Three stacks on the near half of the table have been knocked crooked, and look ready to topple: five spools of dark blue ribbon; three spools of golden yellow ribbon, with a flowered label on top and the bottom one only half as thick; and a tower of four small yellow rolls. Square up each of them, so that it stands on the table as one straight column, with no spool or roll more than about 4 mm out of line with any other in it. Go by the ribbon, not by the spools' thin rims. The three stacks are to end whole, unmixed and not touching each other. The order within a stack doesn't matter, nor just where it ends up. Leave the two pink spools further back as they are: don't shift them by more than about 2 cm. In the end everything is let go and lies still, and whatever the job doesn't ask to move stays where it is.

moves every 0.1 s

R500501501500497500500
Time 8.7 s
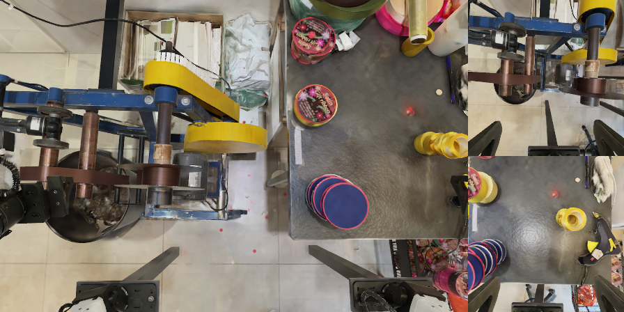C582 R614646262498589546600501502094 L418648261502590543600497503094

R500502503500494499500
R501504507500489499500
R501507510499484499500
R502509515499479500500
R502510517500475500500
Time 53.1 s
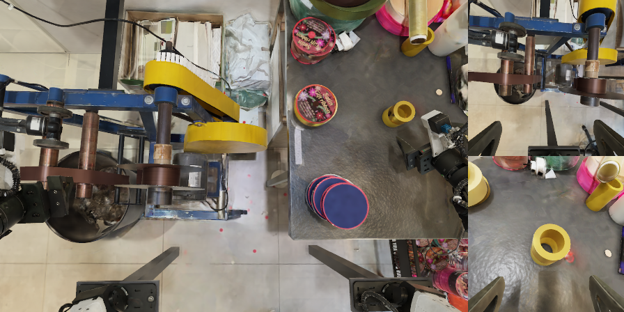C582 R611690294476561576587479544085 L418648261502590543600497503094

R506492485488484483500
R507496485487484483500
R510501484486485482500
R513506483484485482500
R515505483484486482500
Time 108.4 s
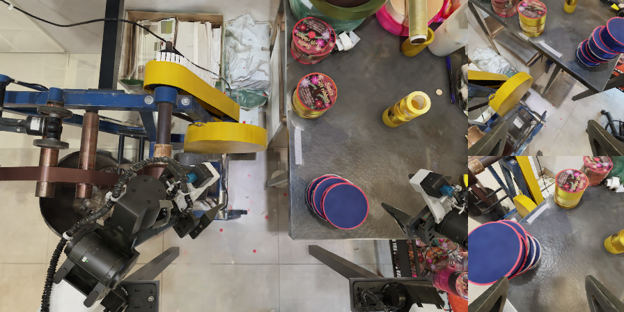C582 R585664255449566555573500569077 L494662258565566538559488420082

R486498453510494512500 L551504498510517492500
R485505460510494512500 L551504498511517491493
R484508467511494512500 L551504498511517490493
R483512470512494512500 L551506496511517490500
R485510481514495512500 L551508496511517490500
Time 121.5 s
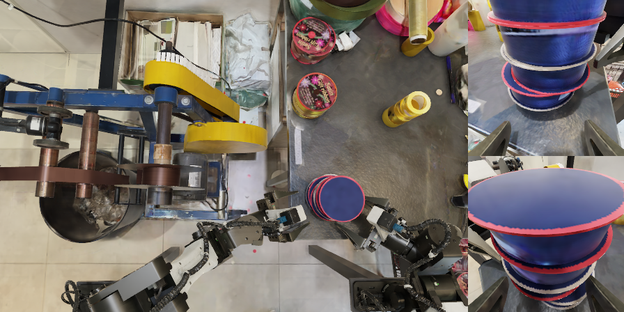C582 R568693248421531553557503582077 L547702248591527531532501405075

R499497512503504499500 L508492506501498496500
R499497511503504499500 L507494505501498497500
R499497510503503498500 L504496504501498498500
R500497509503503498500 L504496503
R501497509503503498500 L503495502
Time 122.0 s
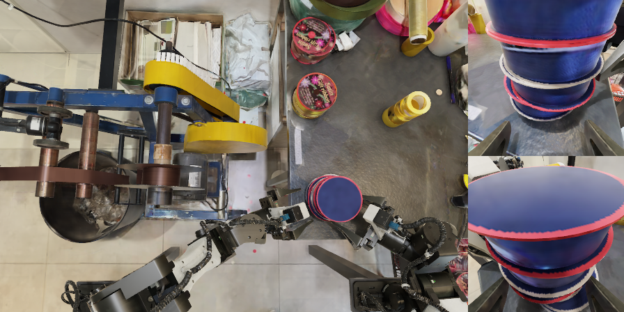C582 R567694248421532553556503583077 L549701250591525532533500406075

R502497509503503499500 L503496501
R503496509503504499500 L501497501
R503496508503504499500 L501497501
R503496508503504499500 L501497501
R503497508503504499500 L501497501
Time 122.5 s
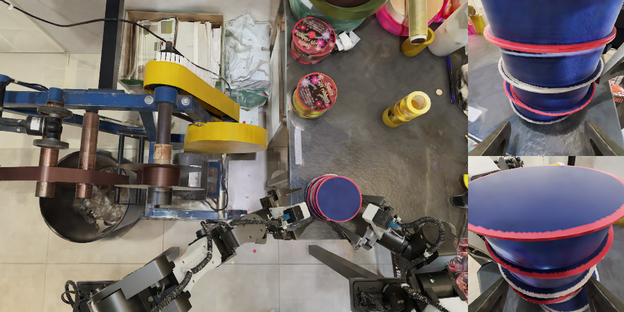C582 R566694249421532553556503582077 L549701250591525532533500406075

R504498508503503499500 L501497501
R504496507503503499500 L501497501
R503496506503502499500 L501498500
R503497504502502499500 L501498500
R502498504 L501498500
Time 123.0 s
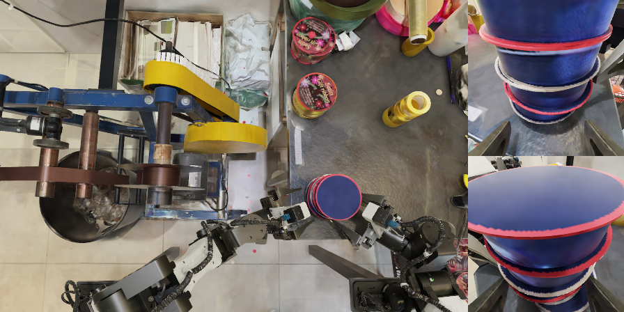C582 R567694250422532554557502582077 L549701250591525533534500406075

R502498503 L501497500
R501498502 L501496501
R501498501 L501497500
R500498501 L500498500
R500498501
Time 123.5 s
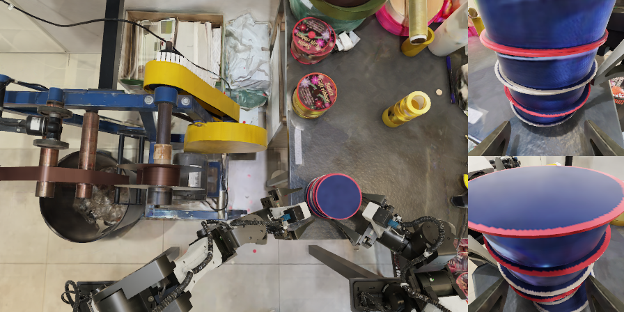C582 R567694250422532554558502582077 L549700250591524533534501406075

hold
R500498501
hold
hold
hold
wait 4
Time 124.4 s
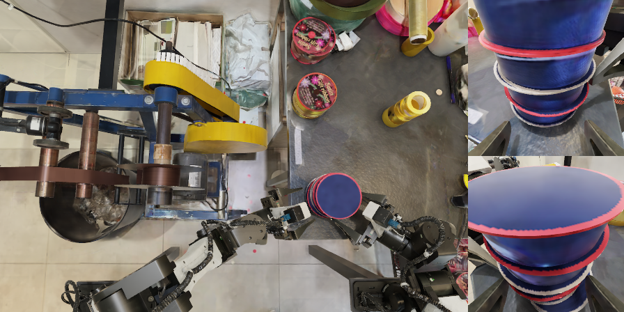C582 R567693250423532555559502581077 L549700250591524533534501406075

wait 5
R501501500500500500500
R502501501500501499500
R502501501
R502502501
R501502501
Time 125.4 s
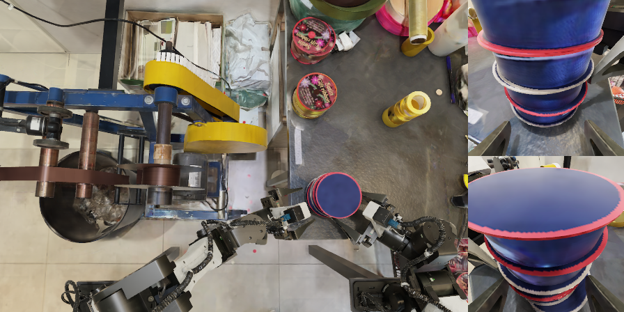C582 R567693251423532555559500581077 L549700250591524533534501406075

R501502501
R501502501
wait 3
R502502496499499500500
R503503491498497500500
R505501487499495500500
R505498483500492500500
R507496480498491501500
R510497479496491501500
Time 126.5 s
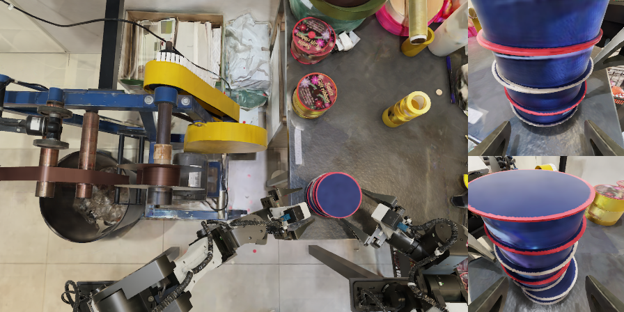C582 R573691250425532558560496580077 L549700250591524533534501406075

R513492477493492502517 L501500501
R515487474492492504517 L503500502
R511477474493493506509 L505500503
R506471473494492507500 L507500504
R499471473495492509500 L509500504
